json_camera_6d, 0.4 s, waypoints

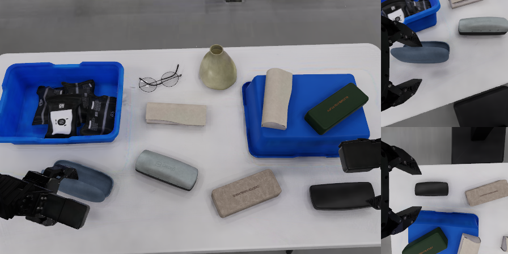R 372 114 738, -1 38 93, -6 -92 38, 83. L -290 160 815, 10 21 97, -32 93 -17, 83. Camera 852, 0 -46 -89
{"right": {"position": [0.372, 0.114, 0.738], "rotation": [-0.998, 0.047, -0.030, -0.055, -0.924, 0.379], "gripper": 0.083}, "left": {"position": [-0.290, 0.160, 0.815], "rotation": [0.943, 0.294, -0.155, -0.318, 0.933, -0.168], "gripper": 0.083}}

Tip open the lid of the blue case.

{"right": {"position": [0.372, 0.114, 0.738], "rotation": [-0.998, 0.048, -0.030, -0.056, -0.924, 0.378], "gripper": 0.083}, "left": {"position": [-0.295, 0.167, 0.801], "rotation": [0.944, 0.295, -0.151, -0.325, 0.914, -0.244], "gripper": 0.083}}
